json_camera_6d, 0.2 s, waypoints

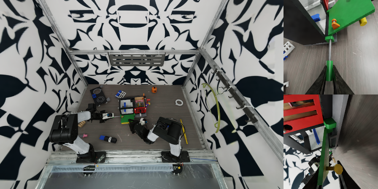R -101 228 880, -62 -34 71, 2 89 45, 30. L -274 200 928, 65 19 73, 8 94 -32, 17. Camera 891, 1 -63 -77
{"right": {"position": [-0.101, 0.228, 0.880], "rotation": [0.788, -0.289, 0.544, 0.020, 0.895, 0.446], "gripper": 0.030}, "left": {"position": [-0.274, 0.200, 0.928], "rotation": [0.754, -0.273, -0.597, 0.085, 0.942, -0.324], "gripper": 0.017}}

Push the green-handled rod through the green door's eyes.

{"right": {"position": [-0.101, 0.228, 0.880], "rotation": [0.788, -0.288, 0.544, 0.019, 0.895, 0.446], "gripper": 0.000}, "left": {"position": [-0.263, 0.195, 0.932], "rotation": [0.762, -0.274, -0.587, 0.097, 0.944, -0.315], "gripper": 0.000}}
